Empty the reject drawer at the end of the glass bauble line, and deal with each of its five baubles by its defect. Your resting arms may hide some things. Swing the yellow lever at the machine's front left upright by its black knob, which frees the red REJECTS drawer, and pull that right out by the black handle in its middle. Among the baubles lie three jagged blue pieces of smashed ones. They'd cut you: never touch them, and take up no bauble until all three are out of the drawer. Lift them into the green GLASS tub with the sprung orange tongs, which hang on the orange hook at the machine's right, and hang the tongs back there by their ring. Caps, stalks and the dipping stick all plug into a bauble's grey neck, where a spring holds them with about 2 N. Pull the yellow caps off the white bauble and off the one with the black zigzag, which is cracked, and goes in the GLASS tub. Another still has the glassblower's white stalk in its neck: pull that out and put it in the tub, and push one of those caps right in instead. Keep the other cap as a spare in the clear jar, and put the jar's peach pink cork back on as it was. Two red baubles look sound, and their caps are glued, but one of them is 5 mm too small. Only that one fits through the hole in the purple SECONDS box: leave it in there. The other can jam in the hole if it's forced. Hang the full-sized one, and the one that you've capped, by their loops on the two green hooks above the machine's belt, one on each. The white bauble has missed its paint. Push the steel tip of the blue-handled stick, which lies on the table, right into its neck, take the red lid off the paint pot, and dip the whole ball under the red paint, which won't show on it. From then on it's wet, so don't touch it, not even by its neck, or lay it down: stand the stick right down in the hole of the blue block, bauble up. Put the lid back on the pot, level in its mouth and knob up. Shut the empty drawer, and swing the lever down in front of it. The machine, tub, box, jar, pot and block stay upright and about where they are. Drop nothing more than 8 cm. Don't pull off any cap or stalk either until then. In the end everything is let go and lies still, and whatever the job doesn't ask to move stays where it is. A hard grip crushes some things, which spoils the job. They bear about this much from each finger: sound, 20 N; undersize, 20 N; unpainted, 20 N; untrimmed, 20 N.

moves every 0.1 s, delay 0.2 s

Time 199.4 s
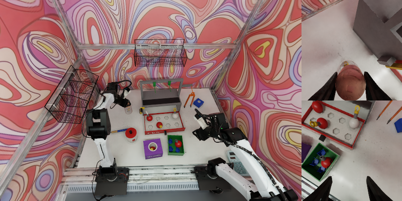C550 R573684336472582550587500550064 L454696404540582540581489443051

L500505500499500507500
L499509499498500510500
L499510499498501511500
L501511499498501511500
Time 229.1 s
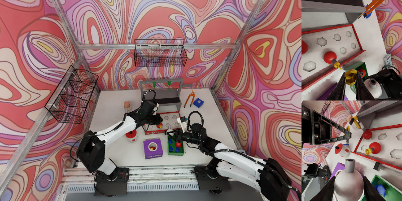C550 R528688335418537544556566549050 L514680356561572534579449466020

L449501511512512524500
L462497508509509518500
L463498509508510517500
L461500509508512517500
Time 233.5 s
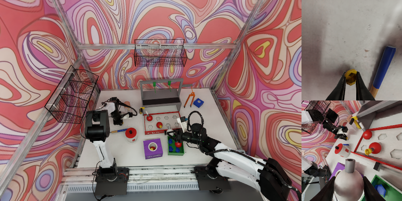C550 R528688335418537544556566549050 L441721371508600502527500404020

L500498499
hold
hold
L500498501
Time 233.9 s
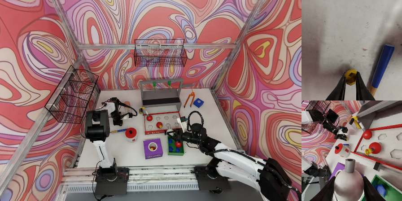C550 R528688335418537544556566549050 L440721370508600501528498404020

L500498501
L500498501
L500498501
L500498501
L500498501
L500498501501500500516
L500498501501500500516
L500498501501500500510
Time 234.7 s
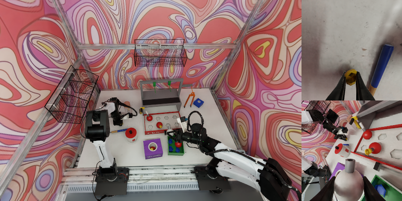C550 R528688335418537544556566549050 L440721370508600500528498404025

L500498501
hold
hold
hold
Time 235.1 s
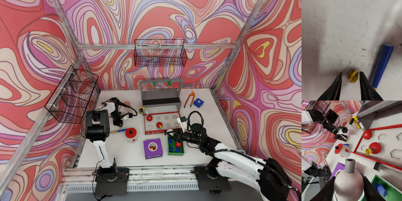C550 R528688335418537544556566549050 L440721370508600500528498404035

hold
L500487501
L499476500
L499464499499493500500
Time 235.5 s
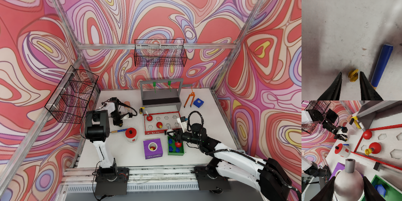C550 R528688335418537544556566549050 L440720370508600501528499404035

L498457499499486500500
L497464495497479500500
L497475490495475500500
L497486488494472500500
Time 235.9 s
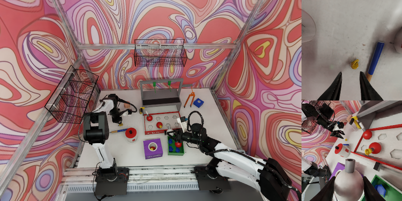C550 R528688335418537544556566549050 L440708372508600504536501407035

L497490489494471501500
L497490492496470501500
L497489495497470501500
L497489496498470501500
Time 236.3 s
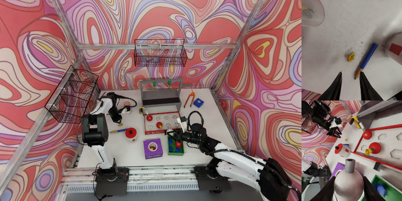C550 R528688335418537544556566549050 L440705369507600501557497418035

L496490496498470502500
L496491497498470502500
L496492497498470502500
L496493497498469502500
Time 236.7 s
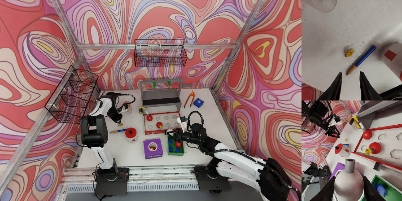C550 R528688335418537544556566549050 L439703367506600500580496440035

L496494497499469502500
L496494497499469502500
L496496496499470502500
L496498494498470502500
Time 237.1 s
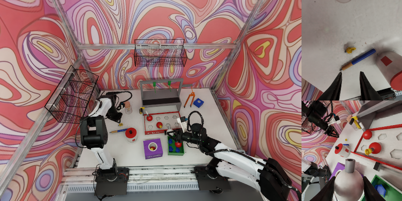C550 R528688335418537544556566549050 L438701366505600501594496465035

L496501493498470502500
L495502492497469502500
L495503492497469502500
L495503493498469502500
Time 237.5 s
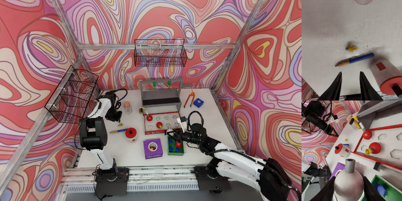C550 R528688335418537544556566549050 L438700365504600501599496489035

L495503492498470502500
L495502493498470503500
L495502494499470503500
L494503494499469503500
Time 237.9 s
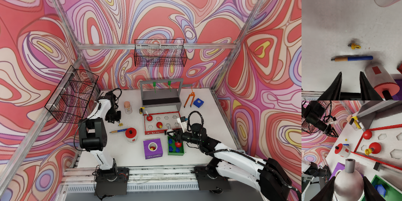C550 R528688335418537544556566549050 L437700363503600501598496521035

L494503493498469503500
L494502495499469503500
L494503495499469503500
L494504494499470504500
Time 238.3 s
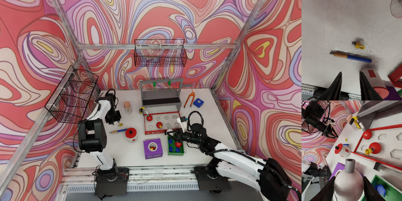C550 R528688335418537544556566549050 L437700362503600500589498545035

L494504495499470504500
L494505495500470504500
L494506495500470504500
L493507495500469504500
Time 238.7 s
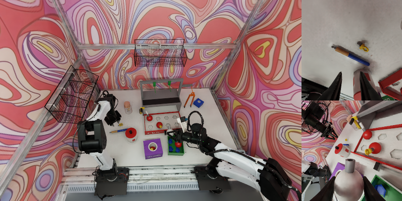C550 R528688335418537544556566549050 L436701360501600499571499571035

L493507496500469504500
L493508496501469504505
L493509496501470504505
L493509496501470505500
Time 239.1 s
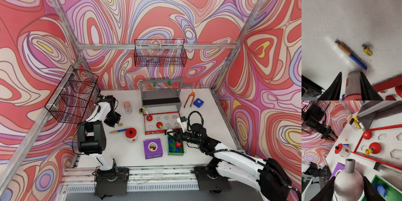C550 R528688335418537544556566549050 L435702358500600499548500588037

L492509497501469505500
L492510497500469505500
L493510496500470505500
L493508497500478504500
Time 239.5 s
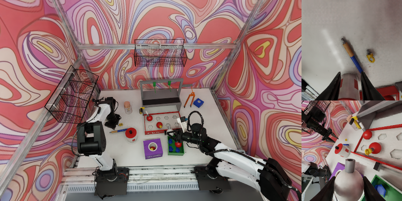C550 R528688335418537544556566549050 L434704356499600500524501597039

L493509496500479504500
L493509496500478504500
L493507497500481504500
L494507497500483504500
